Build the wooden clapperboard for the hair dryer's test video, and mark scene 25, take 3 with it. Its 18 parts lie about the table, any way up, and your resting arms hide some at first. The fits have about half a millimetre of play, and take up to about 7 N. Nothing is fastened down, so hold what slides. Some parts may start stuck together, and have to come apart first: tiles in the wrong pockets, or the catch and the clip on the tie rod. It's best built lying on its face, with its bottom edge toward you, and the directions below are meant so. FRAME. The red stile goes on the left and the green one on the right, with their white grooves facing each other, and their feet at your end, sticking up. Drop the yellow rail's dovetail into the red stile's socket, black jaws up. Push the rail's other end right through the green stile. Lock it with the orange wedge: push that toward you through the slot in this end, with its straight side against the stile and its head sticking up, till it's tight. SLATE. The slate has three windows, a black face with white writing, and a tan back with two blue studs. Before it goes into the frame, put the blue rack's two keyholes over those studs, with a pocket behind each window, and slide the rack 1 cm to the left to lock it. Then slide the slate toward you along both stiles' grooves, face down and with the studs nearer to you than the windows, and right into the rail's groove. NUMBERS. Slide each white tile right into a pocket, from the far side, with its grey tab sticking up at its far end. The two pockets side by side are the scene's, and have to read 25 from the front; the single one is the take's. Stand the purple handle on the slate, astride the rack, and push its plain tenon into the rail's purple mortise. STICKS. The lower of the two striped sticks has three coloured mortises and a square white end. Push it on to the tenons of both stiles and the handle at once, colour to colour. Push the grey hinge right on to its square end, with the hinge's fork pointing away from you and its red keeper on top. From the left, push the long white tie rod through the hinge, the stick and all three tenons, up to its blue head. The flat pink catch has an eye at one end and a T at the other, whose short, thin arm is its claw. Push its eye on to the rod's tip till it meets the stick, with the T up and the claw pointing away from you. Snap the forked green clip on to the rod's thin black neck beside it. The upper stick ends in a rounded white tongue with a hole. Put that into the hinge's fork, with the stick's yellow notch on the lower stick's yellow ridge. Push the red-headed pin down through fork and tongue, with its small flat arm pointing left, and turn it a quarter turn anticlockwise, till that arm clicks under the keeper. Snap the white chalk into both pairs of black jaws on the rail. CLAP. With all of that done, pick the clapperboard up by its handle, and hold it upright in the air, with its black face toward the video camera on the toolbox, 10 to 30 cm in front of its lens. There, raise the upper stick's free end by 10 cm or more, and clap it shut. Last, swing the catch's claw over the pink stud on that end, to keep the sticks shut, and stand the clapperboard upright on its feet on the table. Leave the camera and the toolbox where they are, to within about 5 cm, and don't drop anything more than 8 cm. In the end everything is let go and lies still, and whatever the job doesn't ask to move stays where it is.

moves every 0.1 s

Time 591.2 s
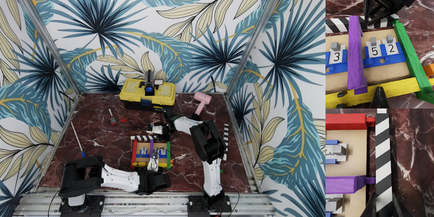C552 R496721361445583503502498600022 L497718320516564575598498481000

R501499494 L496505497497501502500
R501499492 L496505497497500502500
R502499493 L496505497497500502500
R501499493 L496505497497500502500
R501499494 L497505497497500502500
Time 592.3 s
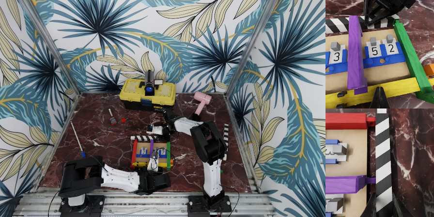C552 R496721360445583504503497600022 L497718320516564575598498481000

R500499495 L496505497498500502500
R499500497 L496505497497500502500
R499500497 L496505498497500502500
R499500497 L496505497498500502500
R499500497 L496505497497500502500
R499500497 L496505497497500502500
R499500497 L496505497497500502500
R499500497 L497505497498500502500
R499500497 L496505497498500502500
R499500497 L496505497497500502500
R499500497 L496505498497500502500
R499498498 L496505497498500502500
R499497498 L497505497498500502500
R499498499 L496505497497500502500
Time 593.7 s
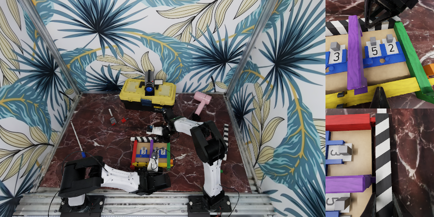C552 R496721358445584501504501600022 L497718320516564575598498481000

R499499505 L496505498497500502500
R500500508504498500490 L497505497497500502500
R500501509504498500490 L497505497497500502500
R500501508504498500490 L497505497497500502500
R500500507505498500490 L497505497497500502500
R500500505505498500490 L497505497497500502500
R500500504505498500490 L497505498497500502500
R500500504505498500490 L497505498497500502500
R500500504505498500490 L497505498497500502500
R500500504504498500490 L497505497497500502500
R500500504504498500490 L497505497497500502500
R500500505504498500490 L497505497497500502500
R500500504504499500490 L497505497497500502500
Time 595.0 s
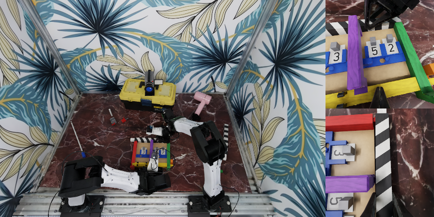C552 R496721357445584500503502600022 L497718320516564575598498481000

R500500505504499500490 L497505497497500502500
R500500505503500500490 L497505498497500502500
R500499506 L497505497497500502500
R500499506 L497505497497500502500
R500499506 L497505498497500502500
R500499505 L497505498497500502500
R500500505 L497505497497500502500
R501500501502500500490 L497505497497500502500
R500499498503500500490 L497505497497500502500
R500499496503500500490 L497505497497500502500
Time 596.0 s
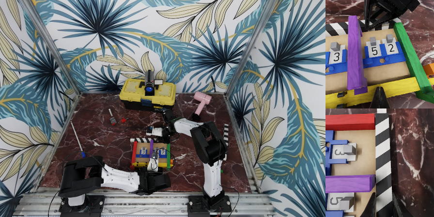C552 R496721357445584502502500600022 L497718320516564575598498481000

R501499496 L497505497497500502500
R500499497 L497505497497500502500
R500499498 L497505498497500502500
R500499497 L497505497497500502500
R500499497 L497505497497500502500
R501499497 L497505497497500502500
R500499497 L497505498497500502500
R500499497 L497505498497500502500
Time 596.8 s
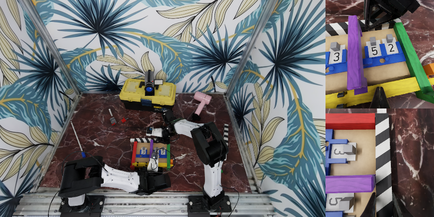C552 R496721357445584503502497600022 L497718320516564575598498481000

R500499498 L497505497497500502500
R500499498 L497505498497500502500
L497505498497500502500
L497505497497500502500
L497505497497500502500
L497505498497500502500
L497505498497500502500
L497505498497500502500
L497505497497500502500
L497505498497500502500
R500500499 L497501498497500502500
R500500500500500500490 L497497498497500502500
L496492495497500502500
L496489493
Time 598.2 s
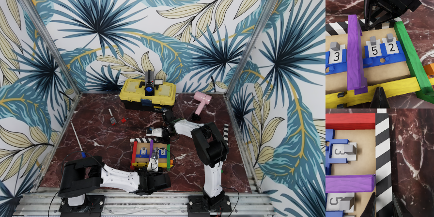C552 R496721356445584503502498600022 L496718319516565574598499480000

L495484488
R501500502 L495478486
R501500503 L497469483501499498540
R500500504 L500459482502498496540
R500500505 L506441494504496491540
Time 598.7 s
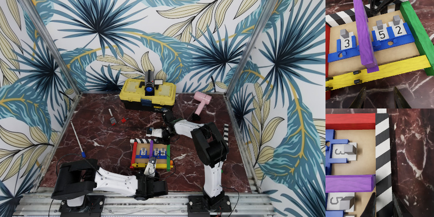C552 R496721355445584502502499600022 L490718311510572569597510477043

R500499505 L510427504505495488519
R500500505 L511421512506494487511
R500500504 L502428520505492490500
R501500504 L491438529503490492500
R501500503 L483444535502488494500
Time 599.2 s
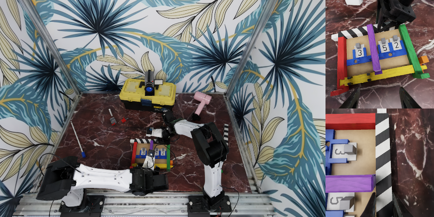C552 R496721355445584502502499600022 L489702314507573568598507482057

R501500503 L480449538501488494500
R501500503 L482451538501489493500
R501500503 L481454539501489493500
R501500503 L490459529503492493500
R500500503 L491460530503492492500
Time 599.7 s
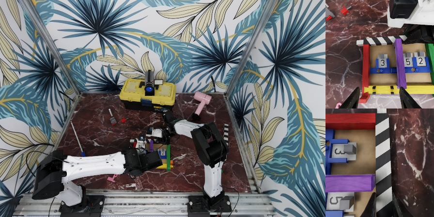C552 R496721355445584502502498600022 L477696325494579561599511496057

R500500502 L489461534503491492500
L485459541503489492500
L490460535506491491500
L491462534506492492500
L488464536505491492500
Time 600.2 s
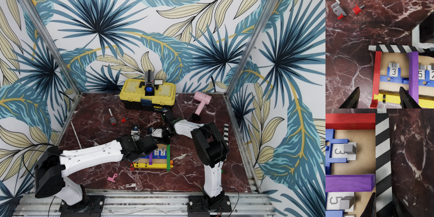C552 R496721355445584502502498600022 L470693334487583554599511507057

L484461544504489492500
L489464538506491492500
L489469537506492494500
L487474538505492495500
L483474545504489495500
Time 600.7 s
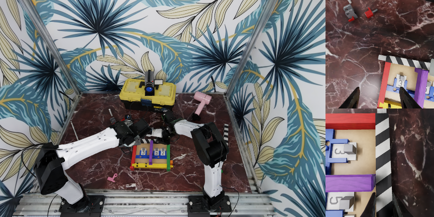C552 R496721355445584502502498600022 L461690345483587546598509519057

L487473539507491495500
L487473538507492495500
L484474539506492495500
L481474547506490494500
L483474540508491496500
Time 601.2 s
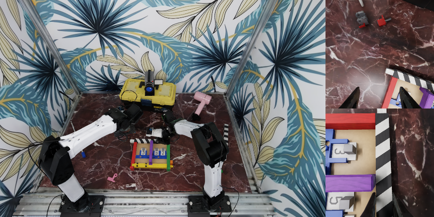C552 R496721356445584502502498600022 L453689357480590538594508532057

L483476538508493496500
L481476539508493496500
L477476547507491495500
L470477551508489496500
L470479548508490496500
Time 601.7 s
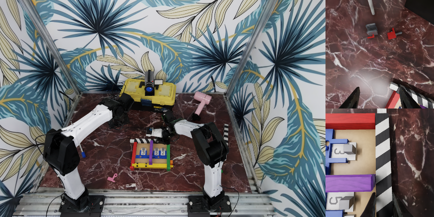C552 R496721356445584503502498600022 L443690368479593530590506542057

L470481545508491497500
L470486544508491497500
L470491545508492497500
L471495543508492498500
L481504537510495499500
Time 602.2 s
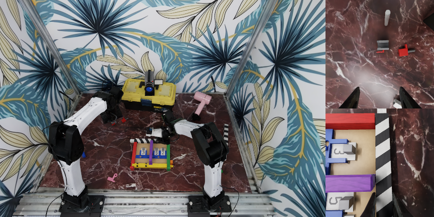C552 R496721356445584503502498600022 L431696377480596522585506552057

L490510531512497500500
L496513527514498500500
L497507526513498501500
L497503530514499501500
L495499533515499501500
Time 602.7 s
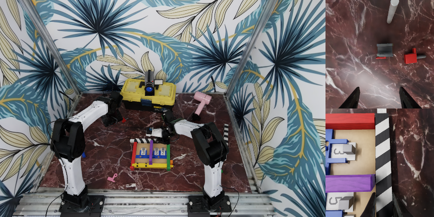C552 R496721356445584503502498600022 L430707379482596521585505553057

L493498531514498502500
L492495530514498502500
L493492529513498502500
L493490527513498503500
L493489528513498503500
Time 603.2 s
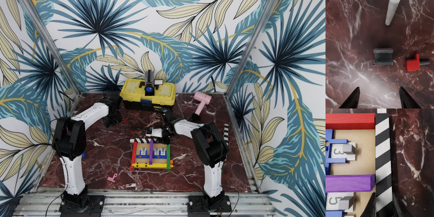C552 R496721356445584503502498600022 L430713381483596522585503552057

L492490527512498503500
L492491526512498503500
L491491526512497503500
L492488525512497503500
L493485525512498503500
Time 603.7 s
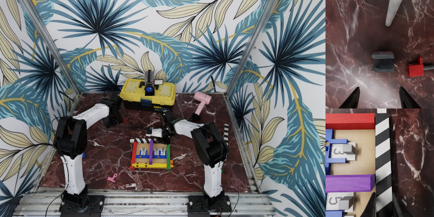C552 R496721356445584503502498600022 L429716382483596523585503552057

L493482524512498503500
L493481523511498503500
L493482522511497503500
L493482522511497503500
L494482521511498503500
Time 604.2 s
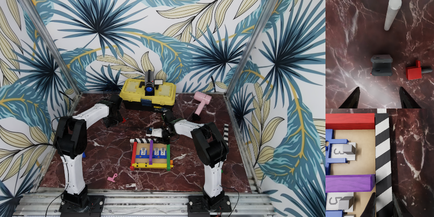C552 R496721356445584503502498600022 L428715384482595526585502553057

L495483517509498502500
L497485513507498502500
L499488508505499501500
L500492504
L500495500
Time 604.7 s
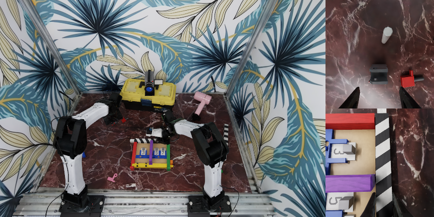C552 R496721356445584503502498600022 L427713388479593531584501554057

L501496499
L501496499
L501496499
L501496499
L501498498
L501501498
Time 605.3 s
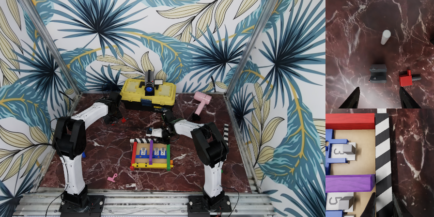C552 R496721356445584503502498600022 L427711388479592533584499554057

L501502498
L501503498
L501503498
L501503498
L499511500
L497519503
L497518503
L496523505
L495527505
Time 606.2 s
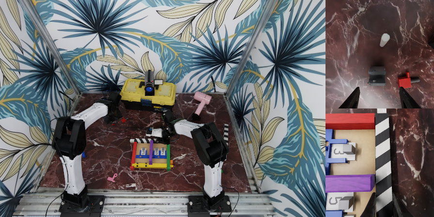C552 R496721356445584503502498600022 L427711390480591535584498555057

L495532504497500500500
L496530501496501500500
L497528501496501500500
L497525502496501500500
L497526502496501500500
